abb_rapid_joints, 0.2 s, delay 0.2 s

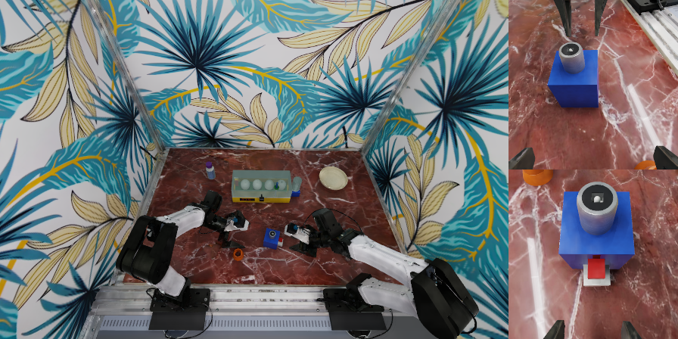R joints 30 66 25 -15 -27 -37, 187 -108 57, 17 64 -75, 96 -27 -1, 43. L joints -18 90 42 -28 58 79, 210 84 80, -15 -84 -52, -98 21 -6, 90. Camera -106 55 889, 62 -1 -78, 0 -100 1
T_ROB_R: MoveAbsJ [30.2,66.4,24.8,-15.5,-27.0,-36.9], vmax, fine, tool0;
T_ROB_R: g_MoveTo 43.0;
T_ROB_L: MoveAbsJ [-17.6,90.5,41.8,-28.4,58.1,79.4], vmax, fine, tool0;
T_ROB_L: g_MoveTo 89.7;

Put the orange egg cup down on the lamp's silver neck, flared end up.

T_ROB_R: MoveAbsJ [30.2,66.4,24.6,-15.5,-27.0,-36.9], vmax, fine, tool0;
T_ROB_R: g_MoveTo 43.5;
T_ROB_L: MoveAbsJ [-15.4,80.8,37.6,-40.1,47.4,82.7], vmax, fine, tool0;
T_ROB_L: g_MoveTo 89.8;
